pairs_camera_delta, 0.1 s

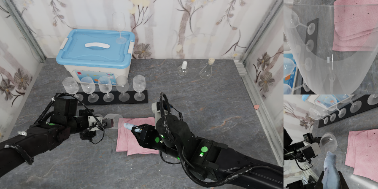R -15 121 581, -68 -12 72, 66 32 68, 21. L -159 106 707, 53 1 85, 5 100 -4, 7. Camera 712, -1 -58 -81

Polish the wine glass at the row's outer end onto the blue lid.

R: position x=-1 y=+1 z=+0 rotation rx=+0.0 ry=-0.1 rz=-0.2 grip=-21 | L: position x=+13 y=+1 z=-4 rotation rx=+0.2 ry=+1.6 rz=+2.1 grip=-7
